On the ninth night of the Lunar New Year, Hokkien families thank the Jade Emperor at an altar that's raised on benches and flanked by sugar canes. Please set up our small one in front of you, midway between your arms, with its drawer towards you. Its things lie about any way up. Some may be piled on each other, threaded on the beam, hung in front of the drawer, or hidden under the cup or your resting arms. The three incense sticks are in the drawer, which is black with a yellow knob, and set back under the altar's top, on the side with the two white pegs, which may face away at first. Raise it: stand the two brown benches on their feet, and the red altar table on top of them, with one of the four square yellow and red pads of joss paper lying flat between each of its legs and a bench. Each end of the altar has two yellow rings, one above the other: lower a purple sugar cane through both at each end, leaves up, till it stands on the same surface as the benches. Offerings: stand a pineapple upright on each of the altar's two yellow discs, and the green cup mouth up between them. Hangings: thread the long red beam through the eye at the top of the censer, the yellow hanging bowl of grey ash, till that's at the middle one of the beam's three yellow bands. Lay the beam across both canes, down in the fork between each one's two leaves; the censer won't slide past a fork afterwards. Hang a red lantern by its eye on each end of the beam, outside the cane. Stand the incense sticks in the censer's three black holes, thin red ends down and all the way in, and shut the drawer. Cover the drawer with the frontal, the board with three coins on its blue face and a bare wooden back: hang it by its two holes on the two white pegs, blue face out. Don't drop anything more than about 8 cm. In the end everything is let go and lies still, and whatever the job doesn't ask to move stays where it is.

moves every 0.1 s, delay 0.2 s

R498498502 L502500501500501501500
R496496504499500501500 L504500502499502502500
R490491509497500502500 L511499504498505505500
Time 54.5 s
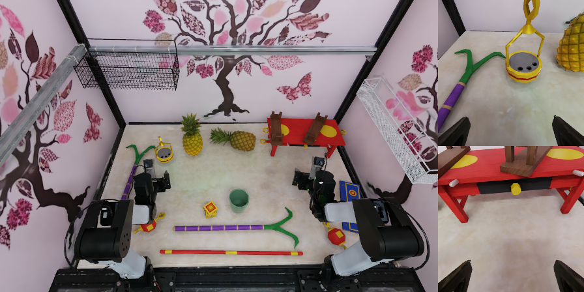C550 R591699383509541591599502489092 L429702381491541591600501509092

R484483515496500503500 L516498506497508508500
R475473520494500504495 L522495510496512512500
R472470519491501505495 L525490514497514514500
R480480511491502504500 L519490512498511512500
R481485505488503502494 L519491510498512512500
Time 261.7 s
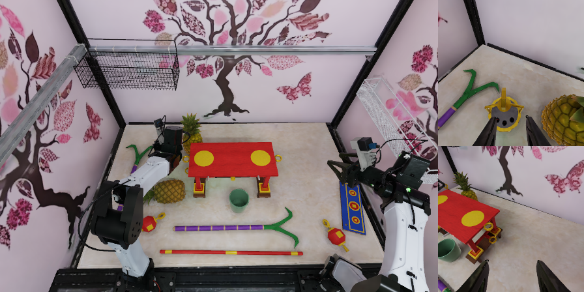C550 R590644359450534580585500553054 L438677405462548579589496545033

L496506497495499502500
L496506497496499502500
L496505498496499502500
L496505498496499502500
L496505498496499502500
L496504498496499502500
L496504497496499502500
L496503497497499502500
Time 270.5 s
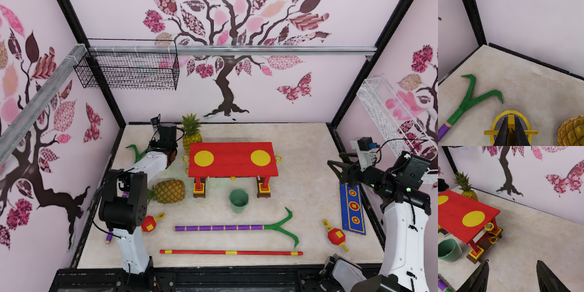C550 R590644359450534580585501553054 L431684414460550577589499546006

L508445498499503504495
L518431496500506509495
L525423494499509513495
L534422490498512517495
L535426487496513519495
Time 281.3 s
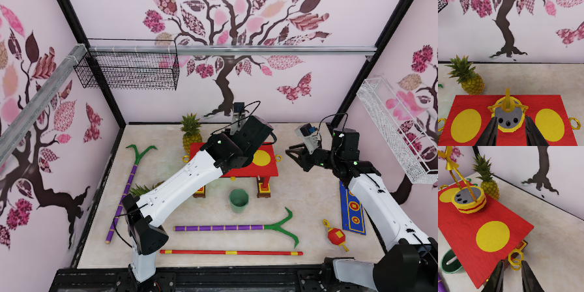C550 R556655377436546561570504571021 L511632375502549587600498499031

R467505527502505498500 L498523476498498504500
R466509526502505498500 L500532473499498504500
R470509526502507498500 L502535474500498503500
R477506523502507499500 L502531479501497502500
R480503521503507500500 L503530481503498501506
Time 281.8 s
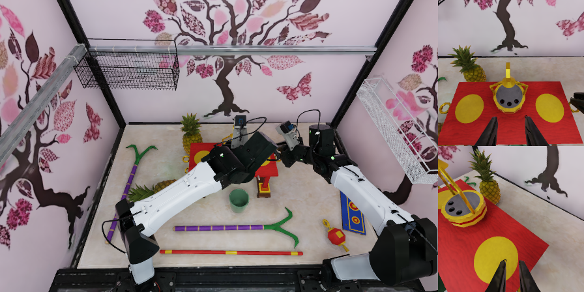C550 R543660383438549562572502570016 L511640365499551586600502500031

R483502519503507500500 L502530480505498500506
R485501516503506500500 L501528482505499500500
R490501511502505500500 L502528482506500499500
R495502507501504500500 L502529483507500498500
R497502504500503500500 L501528485506500499500
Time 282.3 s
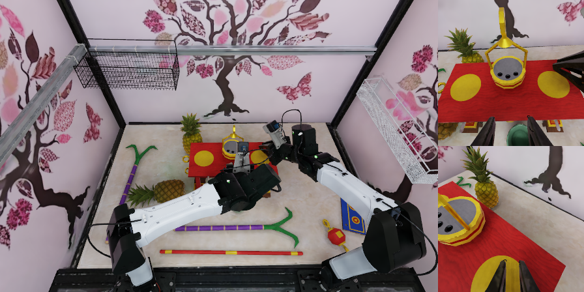C550 R536663388441549564574501567016 L512653355500547588600503499036

R497502503 L502530488507501499500
R497503503 L501533492507501499500
R497503503 L499531494507500500500
R497503503 L498527504506499500500
R497503503 L498522511505497499500
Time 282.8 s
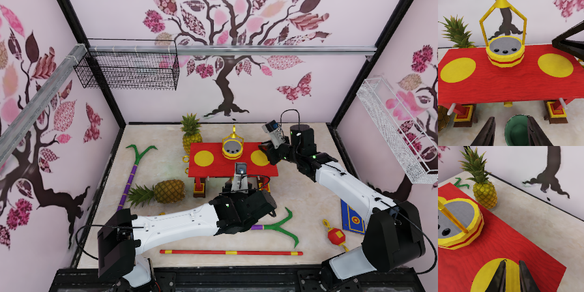C550 R536663388442549565575501566016 L511667349502541591600503496036

R497503503 L496522514504496500500
R498502503 L495522515503496501500
R499501503 L495524514502497503500
R500500502 L496526512501498505500
L497524510500498505500
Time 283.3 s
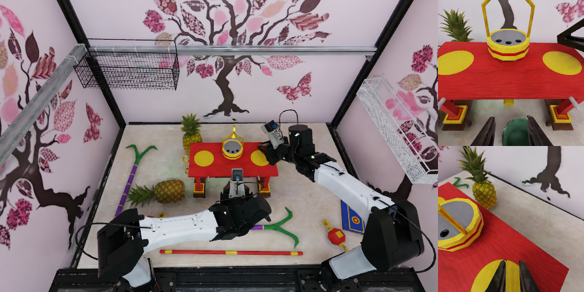C550 R536664388443550566576501565016 L511672352501536593600497499036

R499498501 L498522509500498505500
L497521508500498506500
L496521507499499506500
L498518505498500505500
L500514503498501504500
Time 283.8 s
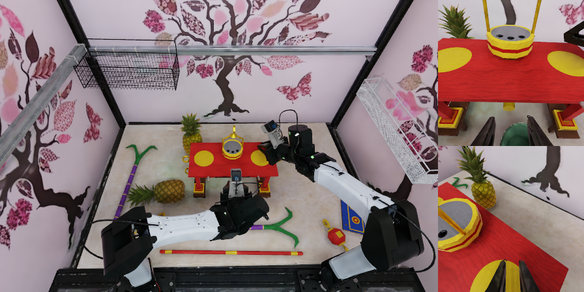C550 R536664388443549566576501565016 L511675354501534594600496501036

L501513502498501504500
L500514502497501505500
L499515502497501505500
L499515502497501506500
L499515501497501506500
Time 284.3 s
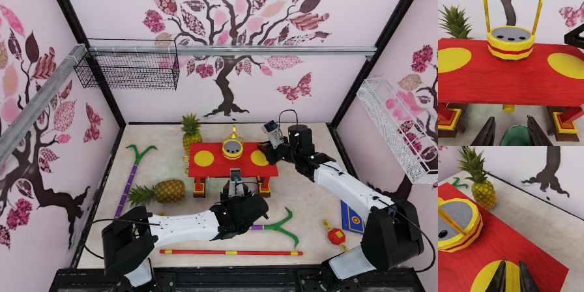C550 R536663389443549566576501565016 L511675355501533595600494501036

L499515501497501506500
L499516501497501506500
L499516501497501506500
L499515501497501506500
L499516501497501506500
L499516501497501506500
L499516501497501506500
L499516501497501506500
L498522502495501508500
L498526502495502510500
L497526502494502510500
L497520501495502508500
L499513501496501505500
L499511500497501504500
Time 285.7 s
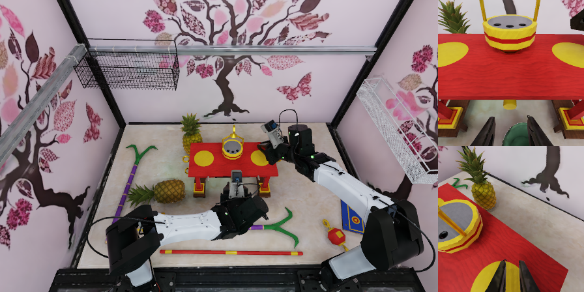C550 R536663389443549566576501565016 L511679355500535594600500500036

L500503499499500501500
L500495499500500498500
L500495499
L500495499
L500495499
L500495499
L500495499
L500496499
L501497499
L501498500
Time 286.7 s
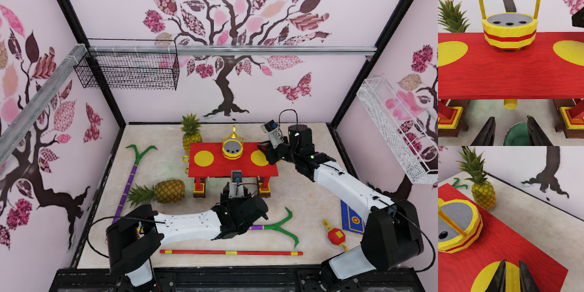C550 R536663389443549566576501565016 L510679355500535594600500500036

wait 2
L501498500
L501498500
L502498500
L502498500
L502498500
L502498500
R500504500 L501499503
R500507500 L501500506
R500513500 L501501510
R500518499 L502502513
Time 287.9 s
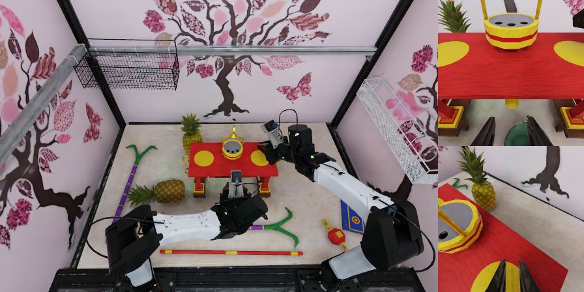C550 R536663389443549566576500565016 L510679355499536593600500501036

R501520497 L502503512
R501520497 L503505510
R501517497 L504507509
R501517497 L504508510
R501518497 L503510510
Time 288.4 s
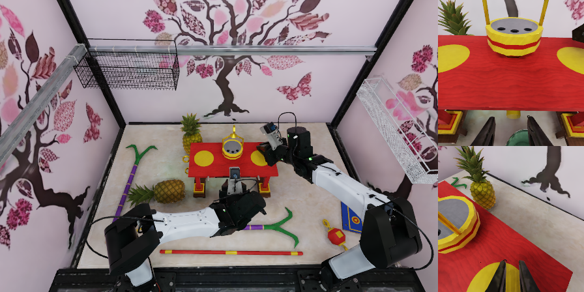C550 R535666389443548567576500565016 L510678358500535594600498501036

R501518497 L504511510
R501517497 L504510509
R501515497 L504510507
R501512496 L503508506
R501511496 L503508504
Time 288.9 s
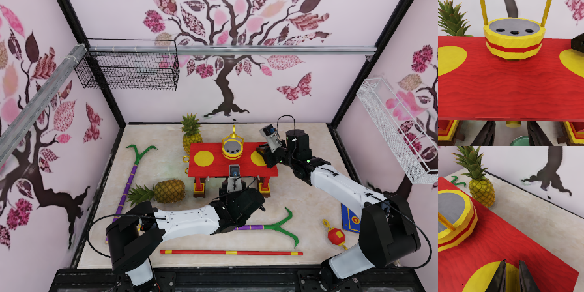C550 R535669389443548567576500565016 L510679361500535594600498501036

R501511496 L503508504
R502511496 L503508504
R502511496 L503508504
R502511496 L503508504
R502511496497499499500 L503508504
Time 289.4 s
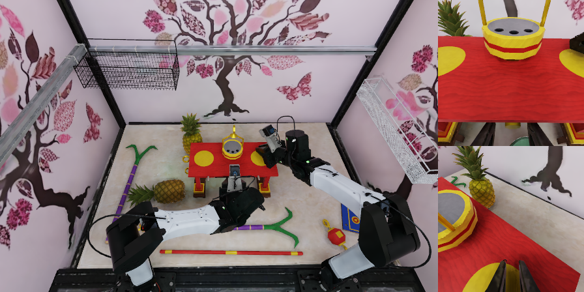C550 R535669390443547567576500565016 L510679361500535594600498501036

R502511496497499499500 L503508504
R502511496 L502506503
R502510495 L501503502
R502510495
R502510495
R502510496
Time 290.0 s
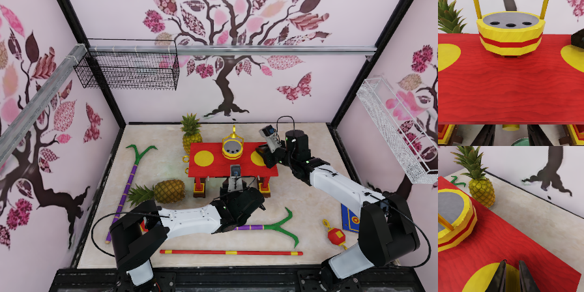C550 R535670390443547567576500565016 L510681362500536593600499500036

R502510495 L500501500501500500495
R502510495 L500501500501500500495
R502510495 L500501500500500500490
R502509496 L499502499500500501490
R502509495 L498503499500500501490
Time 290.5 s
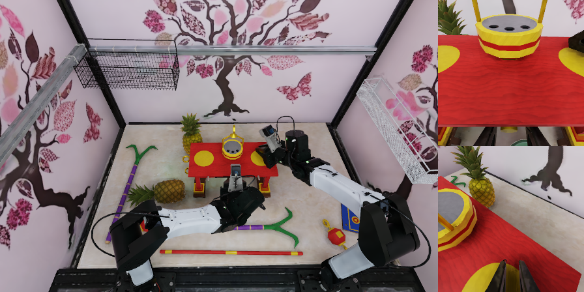C550 R535670390443547567576500565016 L511680362501535594600498500029

R501508496 L498503499500500501490
R501507496 L498503499500500501490
R501507497 L499503498499500501491
R502506497 L499503498500500501492
R502506497 L499503498500500501495
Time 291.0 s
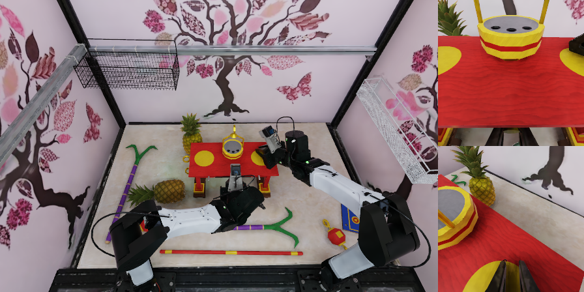C550 R535670389443548566576500565016 L511680362500535594600498500017

R501507496 L499503498500500501495
R501506496 L499503498500500501505
R501506496 L499503498
R501506497 L499503498
R501506497 L499503498
R501506497 L499503499
R501506497 L499503499
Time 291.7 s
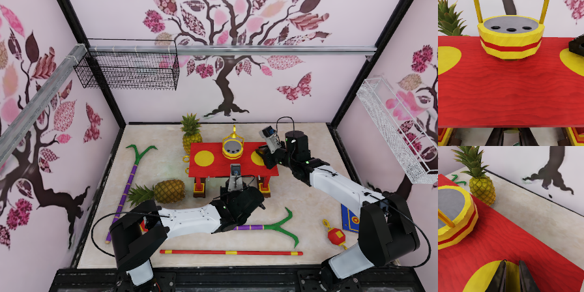C550 R535671389443548566576500565016 L510680362500534594600498500017

R501506497 L498503499
R501505497 L498503499
R501504498 L498503499
R500504498 L498503499
R500504497 L498503499
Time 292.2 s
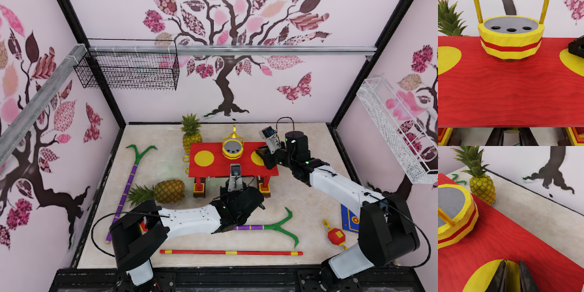C550 R535671389442548566575501566016 L510680362500534594600498500017

R501504498 L498503499
R501504498 L498503499
R501504498 L498503500
R501504498 L498503500
R501504498 L498503500
R501504498 L499503499
R501504498 L499503499
R501504498 L499503496
R501504498 L499503492
R501504498 L499503488
R501504498 L499503484
R501504498 L499503481
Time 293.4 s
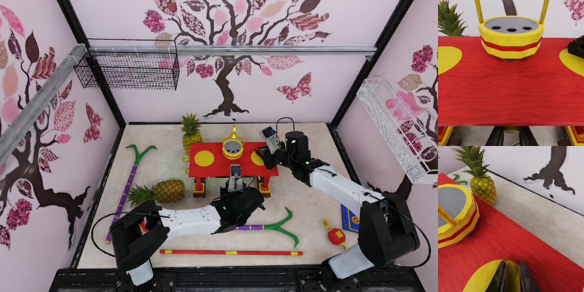C550 R535671389442548566575501566016 L510680362500533594600498501017

R501504498 L499503480
R501504498 L498503479497501500500
R501504498 L499503480497501500500
R501504498 L498503480497501500500
R501503498 L498503480497501500500
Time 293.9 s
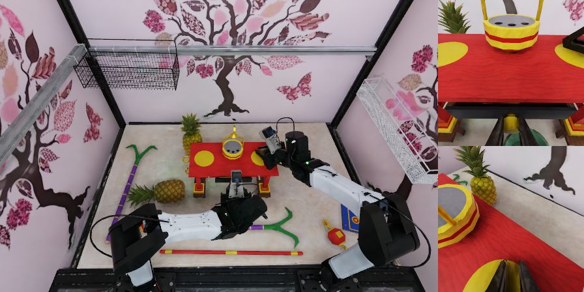C550 R535671389442548566575501566016 L511680355499532595600499502017

R501503498 L498503480497501500500
R501503498 L498503480497501500500
R501503498 L498503480497501500500
R501503498 L498503480497501500500
R501503498 L498503480497501500500
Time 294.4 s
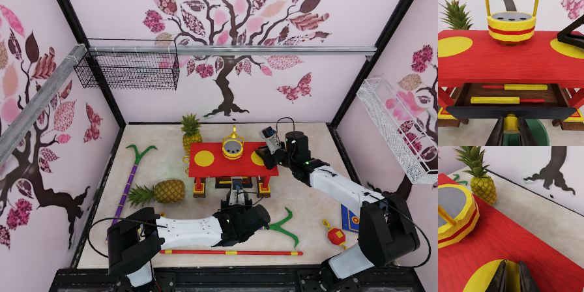C550 R535671389442548566575501566016 L511680349499532595600499501017

R501503498 L498503481497501500500
R501503498 L498503486496501500500
R501503499 L498503488496501500500
R501504499 L498503489496501500500
R501504500 L499503488496501500500
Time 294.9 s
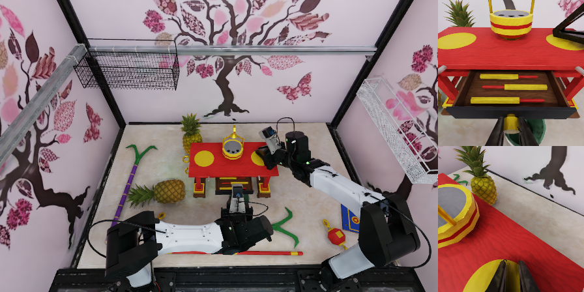C550 R535671389442548565575501566016 L511680344499532595600499501017

R501504500 L499502490496501500500
R501504500 L498503490496501500500
R501503500 L499502490496501500500
R501503500 L499503491496501500500
R501503500 L499502494496500500500
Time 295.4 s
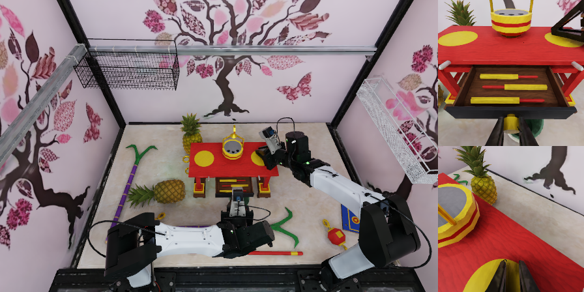C550 R535671388442548565575501566016 L511680341499532595600499501017

R501503500 L499502496496500500500
R501503500 L499503497496500500500
R501503500 L499503497497501500500
R501503500 L499503498497501500500
R500503500 L499503498497500500500
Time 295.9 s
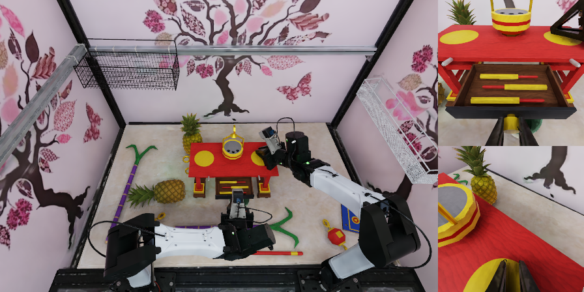C550 R535671388442548565575501566016 L511680340499532595600499501017

R500503500 L498503498496500501500
R501503500 L498503498497500500500
R501503501 L499503498497501500500
R501503500 L499503498497501500500
R500503500 L498503498497501500500
R500503500 L498503498497501501500
R500503500 L498503498497501501524
R501503500 L498503498497501501524
R501503500 L499502498497500500514
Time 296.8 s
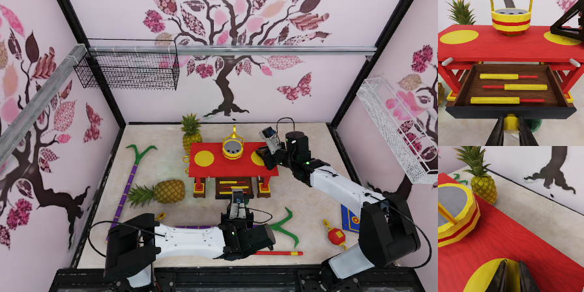C550 R535671388442548565575501566016 L511681340499532595600499501025

R501503500
R500503500 L501497500
R500503500 L503496500
R501498500 L503494498
R501493500 L504493494
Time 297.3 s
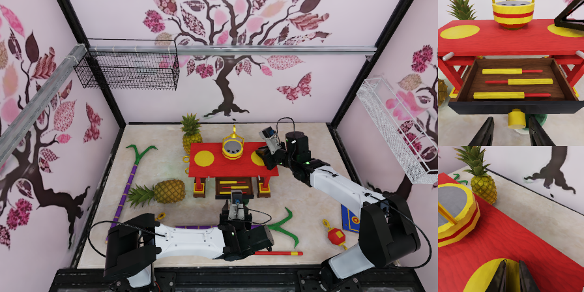C550 R535671388442548565575501566016 L509682339499535594600501501039

R500483501 L504489487
R499473501 L505486480
R500465500 L499479481494502497500
R499457501504500500500 L490475486488502498500
R496453495505497497500 L480471492481503498500
